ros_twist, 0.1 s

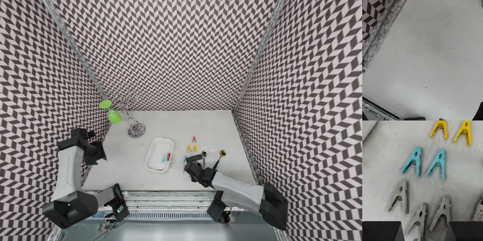R 134 -155 31, 52 19 -83, 28 -96 -4, 13. L 173 388 176, 26 15 -95, 51 -86 0, 48. Camera -113 -88 881, 64 2 -77, 0 -100 -2

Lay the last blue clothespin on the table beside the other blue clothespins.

right_twist: {linear: {x: 0.009, y: 0.015, z: 0.073}, angular: {x: -0.59, y: 0.16, z: 0.55}}
right_gripper: {position: 0.013}
left_twist: {linear: {x: 0.000, y: 0.000, z: 0.000}, angular: {x: 0.00, y: 0.00, z: 0.00}}
left_gripper: {position: 0.048}
